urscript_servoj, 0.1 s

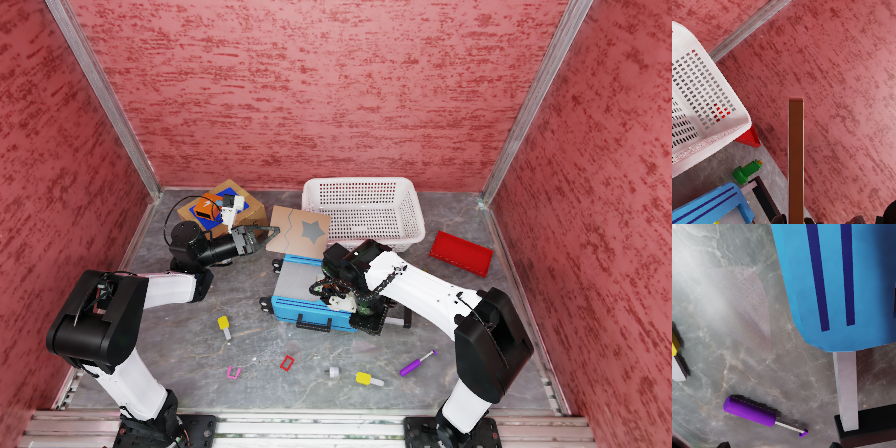R joints 44 96 75 -77 8 -25, 208 -141 121, 1 -20 -98, 93 -35 8, 39. L joints -9 99 43 63 58 -60, 382 97 236, 39 -92 6, -56 -18 81, 5. Camera -135 -45 882, 64 -1 -77, 1 -100 1
servoj([0.7593, 1.6673, 1.3097, -1.3459, 0.1438, -0.4373]) # right
rq_move(147) # right
servoj([-0.1504, 1.7250, 0.7456, 1.0948, 1.0064, -1.0436]) # left
rq_move(241) # left

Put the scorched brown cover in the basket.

servoj([0.7762, 1.5847, 1.2442, -1.3256, 0.1530, -0.5672]) # right
rq_move(145) # right
servoj([-0.2046, 1.8062, 0.8734, 0.9595, 0.8925, -0.9160]) # left
rq_move(255) # left
